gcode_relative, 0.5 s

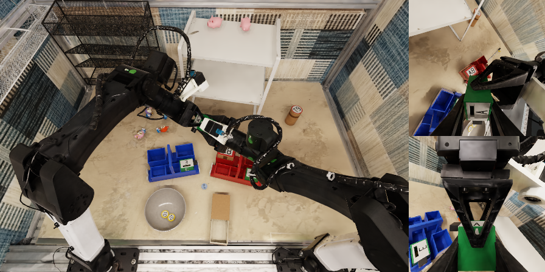R 352 4 228, 60 80 -11, 73 -48 50, 46. L 354 18 240, 0 -72 -69, -69 -51 52, 34. Camera -2 0 744, 52 1 -86, 0 -100 -1

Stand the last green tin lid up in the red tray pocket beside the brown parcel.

T1 G91 G1 X-3.3 Y-2.9 Z0.2 A0.1 B-0.1 C0.5 S59.5
T2 G91 G1 X-1.2 Y-0.1 Z0.9 A0.1 B0.1 C-0.1 S23.9
